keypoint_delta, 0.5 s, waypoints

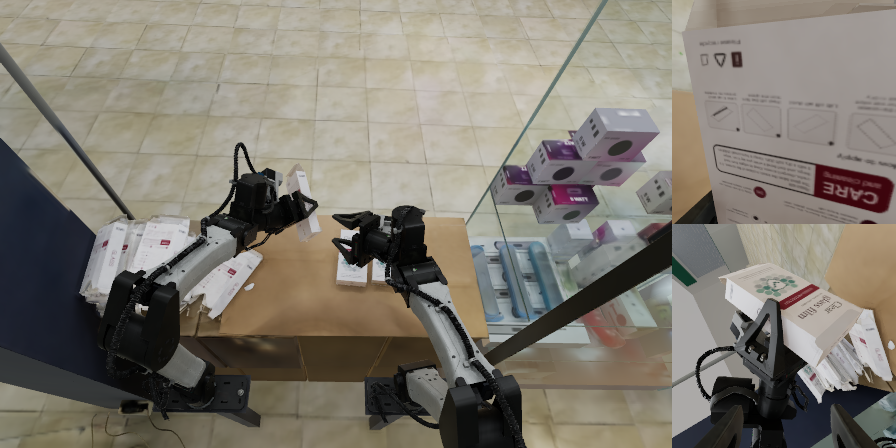R 20 700 434, -78 31 54, 0 87 -50, 57. L -64 764 528, 65 54 54, 67 -74 -6, 77. Camera 943, 2 84 54, 100 -2 0

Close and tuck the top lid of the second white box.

R505480488514501518513510514 L501505486497520489484386594
